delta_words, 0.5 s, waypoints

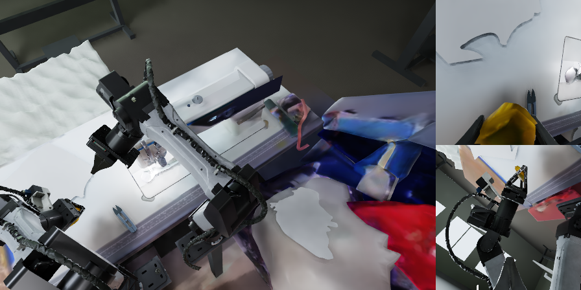R -289 553 293, -70 61 -36, 71 57 -41, 0. L -428 771 262, 10 88 47, 71 -39 58, 50. Camera 862, -2 84 54, 100 2 0

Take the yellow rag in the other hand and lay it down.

R right 49 down 22 away 56 tipaway 16 cw 7 tipleft 1 L right 6 down 26 near 39 tipnear 10 cw 3 tipleft 15 close 5
